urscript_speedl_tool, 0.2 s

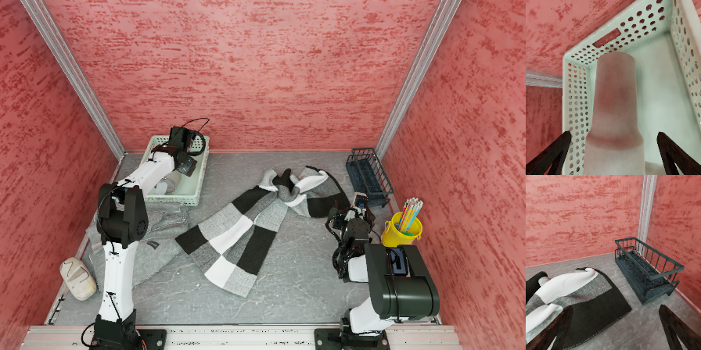R 288 751 504, 24 14 96, 97 4 -24, 94. L -336 768 720, -35 71 61, 82 55 -17, 94. Camera 887, 0 76 64, 100 0 0

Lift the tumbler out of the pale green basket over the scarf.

speedl(in_tool([0.000, 0.000, 0.000, 0.00, 0.00, 0.00]), a=5) # right
rq_move(0) # right
speedl(in_tool([0.000, 0.000, 0.003, 0.00, 0.00, 0.00]), a=5) # left
rq_move(0) # left
